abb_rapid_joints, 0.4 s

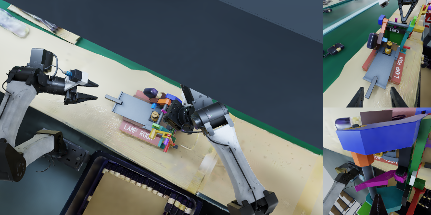R joints 51 126 129 -72 -29 57, 248 51 202, -18 56 -81, -7 -83 -55, 0. L joints 21 65 49 -65 63 77, 226 312 198, 39 -80 -45, -89 -46 4, 42. Camera 64 -26 1053, 24 12 -96, 45 -89 0
T_ROB_R: MoveAbsJ [50.8,126.0,129.3,-72.3,-29.3,57.1], vmax, fine, tool0;
T_ROB_R: g_MoveTo 0.0;
T_ROB_L: MoveAbsJ [21.4,64.9,48.6,-64.8,63.4,77.3], vmax, fine, tool0;
T_ROB_L: g_MoveTo 41.7;

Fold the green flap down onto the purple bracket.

T_ROB_R: MoveAbsJ [50.9,126.2,129.6,-73.0,-29.4,57.1], vmax, fine, tool0;
T_ROB_L: MoveAbsJ [23.9,67.4,52.3,-79.6,65.8,94.3], vmax, fine, tool0;
T_ROB_L: g_MoveTo 42.5;
